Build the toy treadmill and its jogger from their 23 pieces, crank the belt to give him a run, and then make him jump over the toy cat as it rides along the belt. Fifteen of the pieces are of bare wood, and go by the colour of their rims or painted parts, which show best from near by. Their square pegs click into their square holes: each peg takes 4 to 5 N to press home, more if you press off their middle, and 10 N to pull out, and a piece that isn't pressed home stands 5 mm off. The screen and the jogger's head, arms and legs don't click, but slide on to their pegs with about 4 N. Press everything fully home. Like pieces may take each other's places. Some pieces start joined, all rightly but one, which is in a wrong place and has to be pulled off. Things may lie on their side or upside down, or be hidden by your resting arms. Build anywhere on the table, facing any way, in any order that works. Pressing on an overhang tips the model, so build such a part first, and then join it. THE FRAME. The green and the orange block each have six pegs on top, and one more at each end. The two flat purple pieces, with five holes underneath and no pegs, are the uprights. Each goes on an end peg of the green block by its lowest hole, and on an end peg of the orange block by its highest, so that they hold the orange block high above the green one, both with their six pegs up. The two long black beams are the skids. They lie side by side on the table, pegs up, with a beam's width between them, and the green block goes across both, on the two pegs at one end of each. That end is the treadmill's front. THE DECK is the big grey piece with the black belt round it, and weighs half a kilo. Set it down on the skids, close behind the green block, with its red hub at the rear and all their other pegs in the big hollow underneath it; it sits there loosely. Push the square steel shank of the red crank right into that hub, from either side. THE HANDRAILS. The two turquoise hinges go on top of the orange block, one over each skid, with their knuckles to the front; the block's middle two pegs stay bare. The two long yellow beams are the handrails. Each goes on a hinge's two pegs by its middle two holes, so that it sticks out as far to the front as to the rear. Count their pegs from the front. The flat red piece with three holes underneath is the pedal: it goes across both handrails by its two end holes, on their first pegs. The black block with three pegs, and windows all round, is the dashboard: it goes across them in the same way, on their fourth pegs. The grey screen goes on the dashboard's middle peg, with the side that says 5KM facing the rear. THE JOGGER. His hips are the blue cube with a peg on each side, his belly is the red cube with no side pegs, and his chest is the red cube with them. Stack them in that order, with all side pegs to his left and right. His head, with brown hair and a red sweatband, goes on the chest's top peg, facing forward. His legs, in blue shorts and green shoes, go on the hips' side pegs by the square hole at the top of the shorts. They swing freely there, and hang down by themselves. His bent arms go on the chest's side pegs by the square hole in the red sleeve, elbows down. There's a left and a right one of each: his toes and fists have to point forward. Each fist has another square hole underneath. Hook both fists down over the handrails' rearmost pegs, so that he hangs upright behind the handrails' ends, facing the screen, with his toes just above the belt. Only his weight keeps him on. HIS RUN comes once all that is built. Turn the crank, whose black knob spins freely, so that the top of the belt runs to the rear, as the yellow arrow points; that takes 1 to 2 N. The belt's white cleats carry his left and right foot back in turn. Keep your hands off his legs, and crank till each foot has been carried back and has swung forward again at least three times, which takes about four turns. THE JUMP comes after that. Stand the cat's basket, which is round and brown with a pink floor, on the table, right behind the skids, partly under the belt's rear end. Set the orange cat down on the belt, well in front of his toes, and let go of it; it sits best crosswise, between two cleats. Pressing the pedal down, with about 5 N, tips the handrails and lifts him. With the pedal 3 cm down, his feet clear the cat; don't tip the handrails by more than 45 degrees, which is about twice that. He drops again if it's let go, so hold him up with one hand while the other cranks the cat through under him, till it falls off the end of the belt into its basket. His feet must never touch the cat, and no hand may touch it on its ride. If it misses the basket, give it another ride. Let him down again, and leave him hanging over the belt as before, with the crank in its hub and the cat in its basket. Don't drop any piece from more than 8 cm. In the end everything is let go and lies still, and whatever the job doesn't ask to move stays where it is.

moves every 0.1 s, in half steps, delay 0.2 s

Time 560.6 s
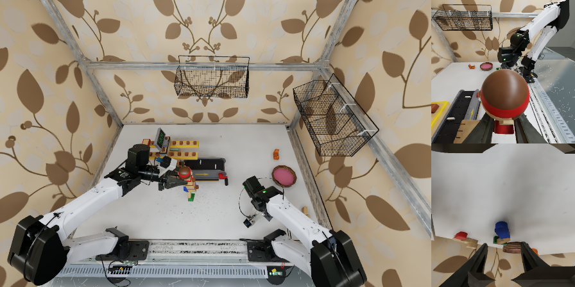C551 R556704316535590524438503578055 L470653326597523494494499400031

R502502497 L500492500
R502502497 L501490498
L501492498
L500490500
R509518501 L500492500
R514530505 L500492500
R515534510 L501492498
R506526519 L500490500
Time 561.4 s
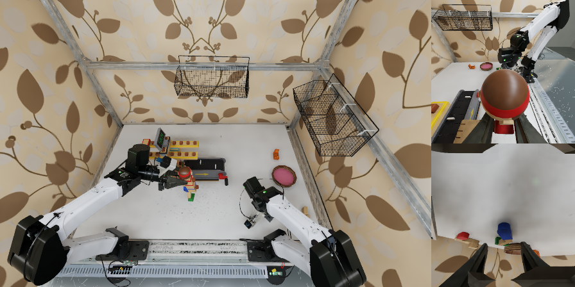C551 R558706315537590521439506579055 L470653326597523494494499400031

R501520523506496502500 L500492500
R498518523508496503500 L500490500
R499518522506498502500 L500490500
R500516520506498502500 L500492500
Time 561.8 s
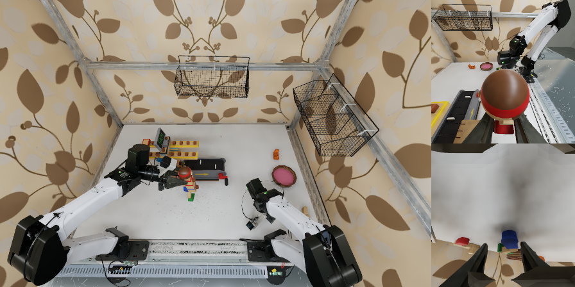C551 R560711315538590520439508579055 L470653326597523494494499400031

R500514520506498502500 L500490500
R500514517506498502500 L501492498
R498510516505498503500 L501492498
R498506513505498503500 L500492500
